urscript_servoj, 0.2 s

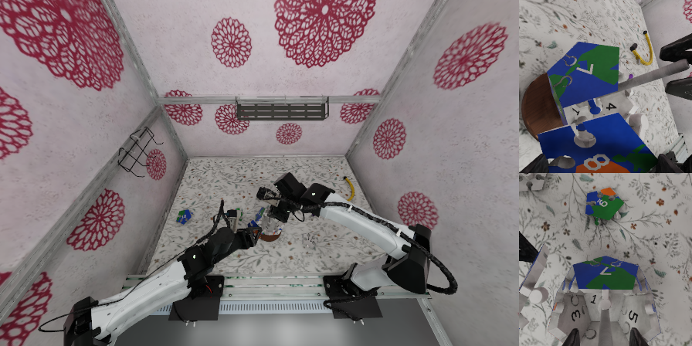R joints 47 90 81 -50 -11 -16, 239 11 195, 19 49 -85, 93 -38 -1, 36. L joints -53 40 19 -7 -3 -57, 175 84 152, 58 -68 -45, -21 -66 72, 76. Camera -56 59 799, 64 0 -77, 0 -100 0
servoj([0.8266, 1.5724, 1.4057, -0.8692, -0.1959, -0.2864]) # right
rq_move(157) # right
servoj([-0.9287, 0.6966, 0.3348, -0.1160, -0.0494, -0.9886]) # left
rq_move(48) # left

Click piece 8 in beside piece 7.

rq_move(255) # right
rq_move(158) # left
